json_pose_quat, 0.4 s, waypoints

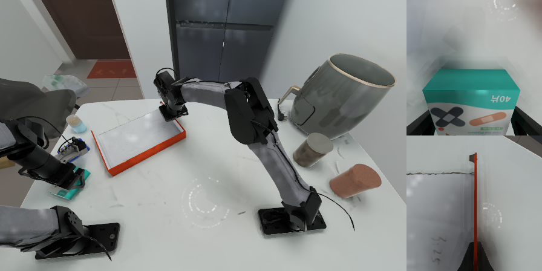R 454 71 27, 40 23 -89, 50 -86 0, 3. L 177 402 21, -1 0 -100, -36 -93 1, 86. Camera -65 -4 568, 59 -9 -80, -9 -99 4
{"right": {"position": [0.454, 0.071, 0.027], "rotation": [0.061, -0.937, -0.254, -0.232], "gripper": 0.003}, "left": {"position": [0.177, 0.402, 0.021], "rotation": [0.004, 0.984, -0.181, -0.007], "gripper": 0.086}}

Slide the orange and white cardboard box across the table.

{"right": {"position": [0.339, -0.032, 0.040], "rotation": [0.007, -0.971, -0.049, -0.234], "gripper": 0.000}, "left": {"position": [0.186, 0.413, 0.126], "rotation": [0.014, 0.981, -0.181, 0.069], "gripper": 0.087}}
